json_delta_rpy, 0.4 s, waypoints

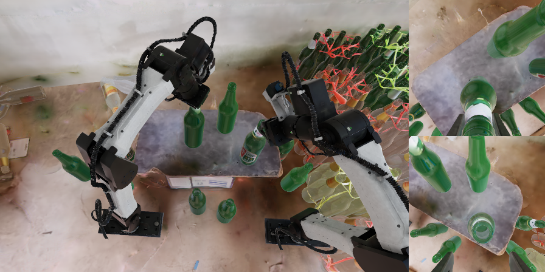R 241 -139 286, 48 32 -82, 52 -86 -3, 57. L 341 77 256, 31 -18 -93, -51 -86 0, 28. Camera -99 26 871, 45 2 -89, 6 -100 0

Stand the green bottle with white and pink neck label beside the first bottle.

{"right": {"position": {"x": 2.8, "y": 2.8, "z": -0.3}, "rotation": {"roll": 0.3, "pitch": -0.5, "yaw": -0.4}, "grip": 0.59}, "left": {"position": {"x": 47.7, "y": -29.4, "z": 4.2}, "rotation": {"roll": -3.4, "pitch": -5.8, "yaw": 0.2}, "grip": 0.00}}
